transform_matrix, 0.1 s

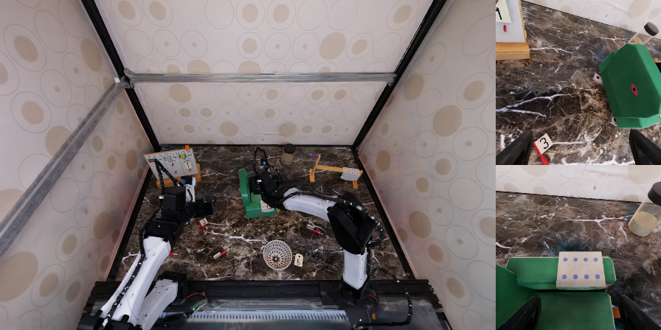R 429 -10 113, 82 6 -57, 8 -100 2, 74. L 287 228 175, 74 -31 -60, -12 -93 34, 95. Camera -123 63 884, 64 -1 -77, -1 -100 1
right matrix: 0.569 0.084 0.818 0.429 0.065 -0.996 0.058 -0.010 0.820 0.020 -0.572 0.113; gripper: 0.074
left matrix: 0.665 -0.115 0.738 0.287 0.182 -0.933 -0.310 0.228 0.724 0.340 -0.600 0.175; gripper: 0.095

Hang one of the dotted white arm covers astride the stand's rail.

right matrix: 0.563 0.096 0.821 0.440 0.060 -0.995 0.076 -0.009 0.824 0.006 -0.566 0.112
left matrix: 0.665 -0.116 0.738 0.287 0.182 -0.933 -0.310 0.228 0.724 0.340 -0.599 0.175
